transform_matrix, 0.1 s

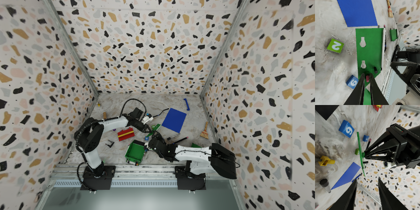R 222 -74 122, 87 19 -45, 31 51 81, 46. L 260 -24 83, -11 -73 -67, -59 -50 64, 13. Camera -133 -52 872, 64 -3 -76, 0 -100 4
right matrix: -0.382 0.305 0.872 0.222 0.840 0.508 0.190 -0.074 -0.385 0.805 -0.451 0.122; gripper: 0.046
left matrix: 0.802 -0.587 -0.107 0.260 -0.463 -0.500 -0.732 -0.024 0.376 0.637 -0.673 0.083; gripper: 0.013

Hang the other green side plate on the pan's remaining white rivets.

right matrix: -0.343 0.307 0.888 0.233 0.808 0.578 0.113 -0.085 -0.479 0.756 -0.446 0.128
left matrix: 0.776 -0.620 -0.117 0.262 -0.466 -0.439 -0.768 -0.036 0.424 0.650 -0.630 0.099; gripper: 0.000
